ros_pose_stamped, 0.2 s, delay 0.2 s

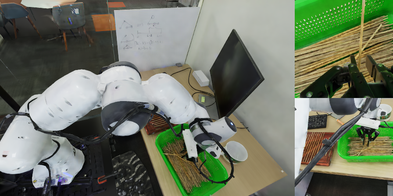R 585 -115 73, -34 9 -94, 24 97 1, 25. Camera 249 -327 875, 25 62 -74, 95 -31 6
pose: {position: {x: 0.5848, y: -0.1149, z: 0.0728}, orientation: {x: -0.120, y: -0.977, z: -0.026, w: 0.177}}
gripper: {position: 0.0246}

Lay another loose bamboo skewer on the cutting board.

pose: {position: {x: 0.5855, y: -0.1153, z: 0.0678}, orientation: {x: -0.125, y: -0.978, z: -0.024, w: 0.165}}
